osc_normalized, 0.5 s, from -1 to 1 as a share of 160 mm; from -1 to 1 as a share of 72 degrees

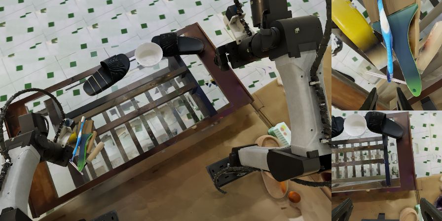R 278 -323 317, 46 1 -89, 0 -100 -1, 93. L 273 263 70, 7 -4 -100, -66 -76 -1, 27. Camera 11 -1 860, 32 -14 -94, -40 -92 0

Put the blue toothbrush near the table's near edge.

[0.000, 0.000, 0.000, 0.000, 0.000, 0.000, -1.00, 0.001, 0.002, -0.002, 0.000, 0.000, 0.000, 0.42]
